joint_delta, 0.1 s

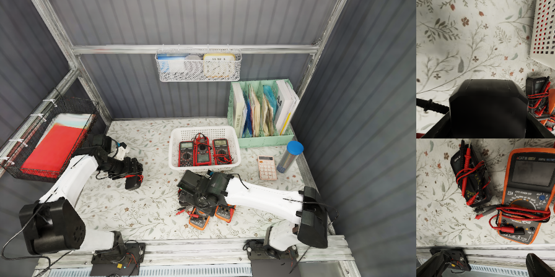R joints 65 85 69 -53 3 88, 147 -2 150, 20 31 -93, -35 -86 -36, 86. L joints 7 83 64 -59 21 -3, 297 276 134, 25 -35 -90, 7 -92 38, 67. Camera -119 -49 873, 63 -1 -78, -3 -100 0

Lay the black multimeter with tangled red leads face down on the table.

R545588572361565593501 L518513503468380567460
